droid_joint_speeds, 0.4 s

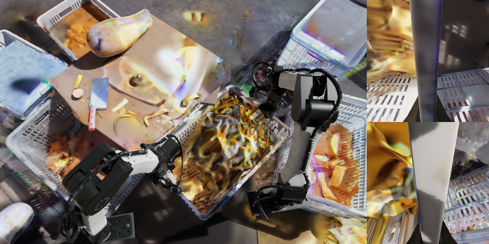R joints -14 132 81 -46 4 -46, 352 -409 291, -14 -4 -99, 54 -84 -4, 15. L joints -51 114 47 -23 4 96, 169 85 286, -5 -5 -100, -54 84 -1, 14. Camera -11 2 1227, 39 -3 -92, -16 -99 -3

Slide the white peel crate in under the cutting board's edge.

[0.03, 0.19, 0.01, 0.09, 0.03, 0.04, 1.00, 0.07, 0.08, -0.05, -0.02, -0.02, 0.05, 1.00]
